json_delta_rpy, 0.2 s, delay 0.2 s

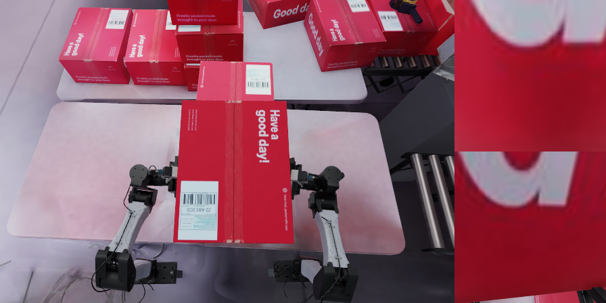R 295 -169 367, 15 99 0, 97 -15 20, 95. L 297 100 360, -1 -100 2, -99 1 -17, 95. Camera -17 0 1248, 42 -1 -91, -1 -100 1

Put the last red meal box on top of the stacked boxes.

{"right": {"rotation": {"roll": 0.1, "pitch": -0.3, "yaw": 0.0}}}
